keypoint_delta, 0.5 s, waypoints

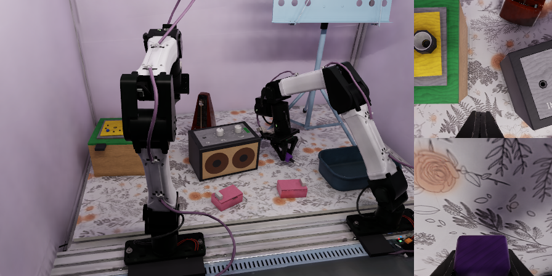R 282 650 950, 19 96 -20, 80 -4 60, 26. L -101 413 892, -3 86 50, 100 0 4, 0. Camera 688, 0 52 85, 100 -1 0

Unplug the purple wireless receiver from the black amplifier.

R505522495510494484501497478 L500500500500500501500500501
